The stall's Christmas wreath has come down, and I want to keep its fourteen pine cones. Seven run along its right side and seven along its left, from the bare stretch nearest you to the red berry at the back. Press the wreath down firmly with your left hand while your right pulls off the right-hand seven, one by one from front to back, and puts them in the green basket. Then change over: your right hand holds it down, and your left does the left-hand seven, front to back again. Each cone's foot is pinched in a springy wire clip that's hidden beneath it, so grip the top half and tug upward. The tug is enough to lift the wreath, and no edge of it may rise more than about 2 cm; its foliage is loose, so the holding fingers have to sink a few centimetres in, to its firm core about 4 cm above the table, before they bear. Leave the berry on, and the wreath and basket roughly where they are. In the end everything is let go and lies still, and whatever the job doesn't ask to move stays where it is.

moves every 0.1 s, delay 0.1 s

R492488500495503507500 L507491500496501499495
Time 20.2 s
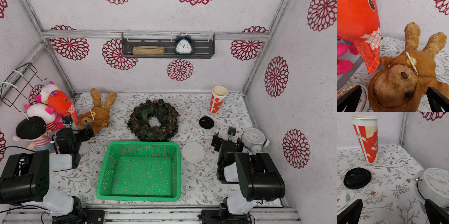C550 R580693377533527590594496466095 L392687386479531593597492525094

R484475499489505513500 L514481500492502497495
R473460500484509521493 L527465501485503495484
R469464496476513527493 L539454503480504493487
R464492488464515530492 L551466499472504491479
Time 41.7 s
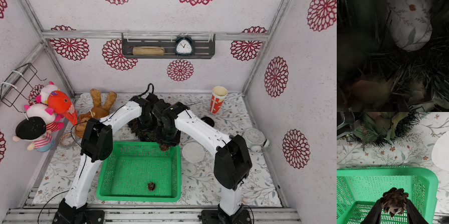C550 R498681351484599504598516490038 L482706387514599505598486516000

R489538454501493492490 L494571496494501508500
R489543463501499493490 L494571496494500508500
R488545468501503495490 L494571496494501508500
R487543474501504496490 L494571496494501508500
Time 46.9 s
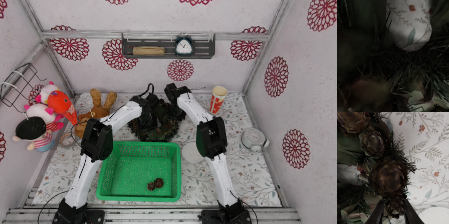C550 R512695402496598521598508481031 L482706387514599505598486516000

R500453500506501502490 L494571495494500508500
R500458496505500502490 L493571494493500508500
R502471492 L493571494493500508500
R503479491 L493571494493501508500
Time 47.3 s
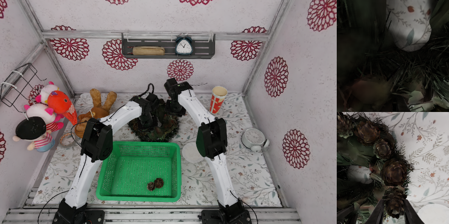C550 R511687404495597525598510482031 L482706388514599506598485516000

R501479494 L493571494493501508500
R501479495503500501490 L493571494493500508500
R501478496503500502490 L493571494493501508500
R500479496503500502490 L493571494493500508500
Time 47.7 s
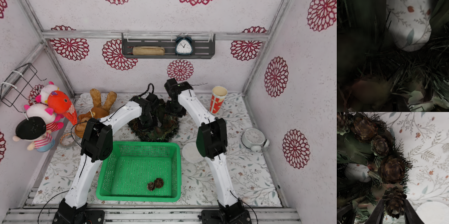C550 R512687403496597524598509482031 L482706388514599506598485516000

R500481497503500502490 L493571494493500508500
R500487498 L493571494493501508500
R500496498 L493571494493500508500
R499503499 L493571494493500508500
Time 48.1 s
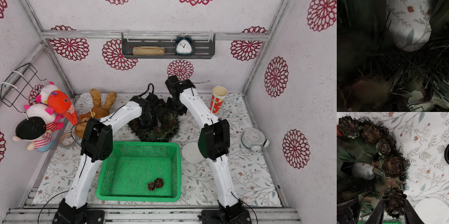C550 R512681402494596528598511482031 L482706388514599506598485516000

R499505499 L493571494493500508500
R499505499 L493571494493501508500
R499505499 L493571494493501508500
R499504500 L493571494493500508500
R499503500 L493571494493500508500
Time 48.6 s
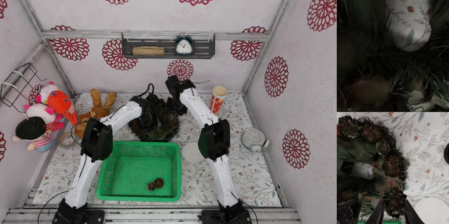C550 R512681402494596527598511482031 L482706388514599506598485516000

R499502500 L493571494493500508500
R499502500 L493571494493501508500
R499502500 L493571494493501508500
R499503500 L493571494493500508500
R499502500 L493571494493500508500
R499502500 L493571494493500508500
R499502501 L493571494493501508500
R500502501 L493571494493501508500
L493571494493500508500
L493571494493500508500
R501501486500500499490 L493571494493500508500
R503499471500499498490 L493571494493501508500
R501493448501497497490 L493571494493500508500
R493476438506496499490 L493571494493500508500
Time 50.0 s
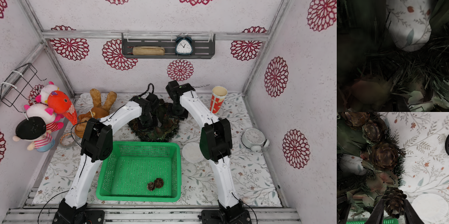C550 R514687394497598520598506482031 L482706388514599506598485516000

R482467433509495499490 L493571494493500508500
R476470434510495499490 L493571494493501508500
R472479436508497498490 L493571494493501508500
R473488434505498496490 L493571494493500508500
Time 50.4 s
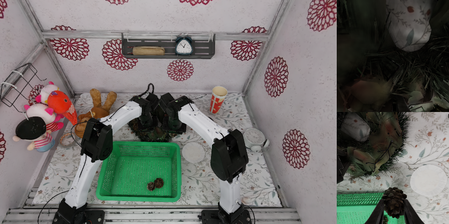C550 R508681370497597522599505491031 L482706388514599506598485516000

R474500438504500496490 L493571494493500508500
R477509439504501496490 L493571494493501508500
R484525450504503497490 L493571494493501508500
R486535462505505499490 L493571494493501508500
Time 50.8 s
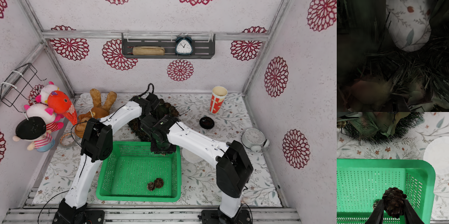C550 R498684346500598522600500499031 L482706388514599506598485516000

R487544475505506501490 L493571494493500508500
R485547483506506503490 L493571494493500508500
R484544489507505504490 L493571494493501508500
R484542491506504503490 L493571494493501508500
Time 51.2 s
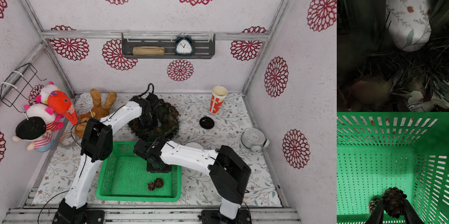C550 R495699334503598522600497497031 L482706388514599506598485516000

R487527498505503503525 L493571494493500508500
R491512504505503503525 L493571494493500508500
R495501506504503502522 L493571494493501508500
R498497505504502500500 L493571494493501508500
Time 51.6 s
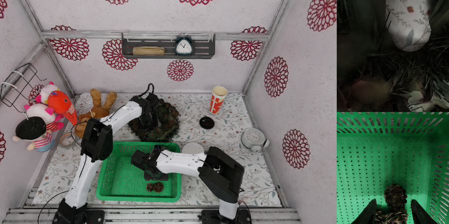C550 R491708331501597524600500496054 L482706388514599506598485516000

R504483511503502499500 L493571494493500508500
R507469517503501499500 L492571494493500508500
R512448530503500499500 L492571494493500508500
R519431540503500499500 L493571494493501508500
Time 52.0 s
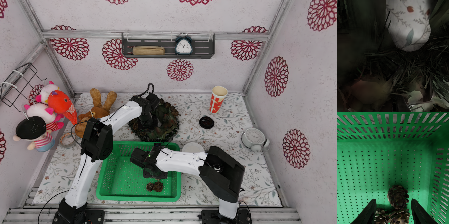C550 R490705333500597525600501494054 L482706388514599506598485516000

R529432553504497499500 L493571494493501508500
R536442558503492497500 L493571494493500508500
R542465563503488495500 L492571494493500508500
R541481566502485495500 L493571494493500508500
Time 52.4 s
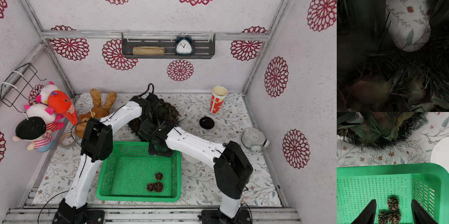C550 R497686353498595530600505492054 L482706388514599506598485516000

R536492570503483495507 L493571494493500508500
R530497574503482496507 L493571494493501508500
R522497579504481498506 L493571494493501508500
R516494582506482499500 L493571494493500508500
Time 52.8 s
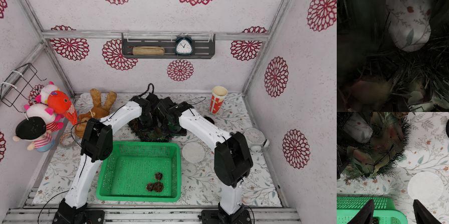C550 R511683376499595531600501500061 L482706388514599506598485516000

R506493583507482500500 L493571494493500508500
R499494581506483500500 L492571494493501508500
R494506563504486499500 L492571494493501508500
R495519543501489499500 L493571494493500508500
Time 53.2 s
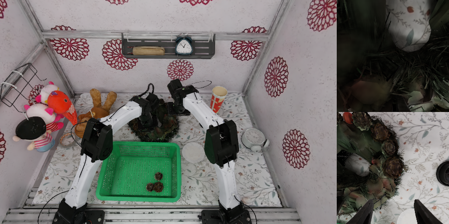C550 R514681405493592538599502512062 L482706388514599506598485516000

R497531520498492498500 L493571494493500508500
R497535513498494498500 L492571494493500508500
R498522510500496500500 L492571494493500508500
R499512509 L493571494493501508500
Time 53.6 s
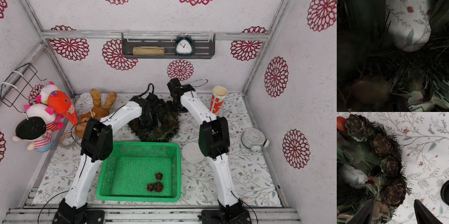C550 R513690412493593536598501519062 L482706388514599506598485516000

R500505507 L493571494493501508500
R501503507 L492571494493500508500
R501504505 L492571494493500508500
R502504505 L493571494493501508500
